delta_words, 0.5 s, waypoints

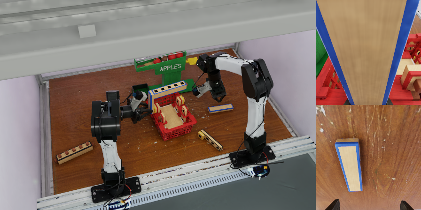R 308 1077 1050, 25 96 12, -21 -7 97, 71. L -28 1043 921, 88 25 39, 40 1 -92, 31. Camera 1164, 1 74 67, 100 -1 0

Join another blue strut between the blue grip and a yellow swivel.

R right 10 down 10 near 23 tipnear 4 open 1 L right 0 tipaway 0 close 10
